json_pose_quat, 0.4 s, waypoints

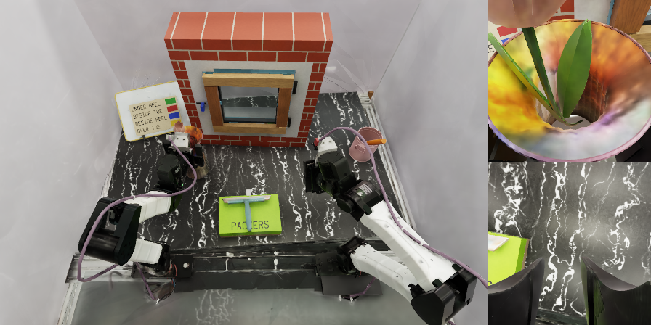R 233 -194 185, 74 19 -64, 22 -97 -4, 41. L 389 218 153, 98 -15 -10, -15 -99 -3, 71. Camera -179 -1 964, 52 3 -85, -1 -100 -4
{"right": {"position": [0.233, -0.194, 0.185], "rotation": [0.063, -0.901, -0.093, -0.419], "gripper": 0.041}, "left": {"position": [0.389, 0.218, 0.153], "rotation": [0.042, 0.740, -0.066, 0.669], "gripper": 0.071}}

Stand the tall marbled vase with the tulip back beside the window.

{"right": {"position": [0.259, -0.227, 0.192], "rotation": [0.079, -0.854, -0.140, -0.495], "gripper": 0.042}, "left": {"position": [0.389, 0.163, 0.180], "rotation": [0.088, 0.701, -0.092, 0.702], "gripper": 0.030}}
